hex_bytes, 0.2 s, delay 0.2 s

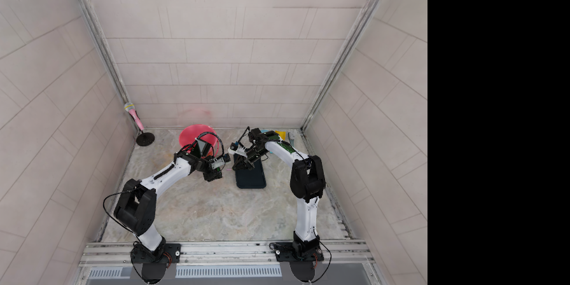R 110 754 470, -74 63 -25, -2 -38 -92, 5. L 25 750 449, 58 78 24, -25 -10 96, 60. Camera 892, 0 76 65, 100 0 0

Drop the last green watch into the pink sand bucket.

7F57F28027F77FF800FFF800800800800800800776
